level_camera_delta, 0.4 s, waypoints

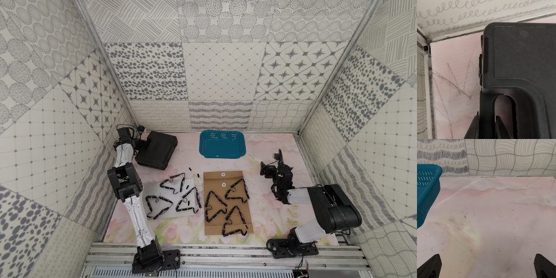R 343 822 513, 1 37 93, 100 0 -2, 93. L -416 835 677, 14 72 68, 97 5 -26, 17. Camera 915, -1 76 65, 100 1 0

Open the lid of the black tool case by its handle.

R500500500 L503490497501500508484
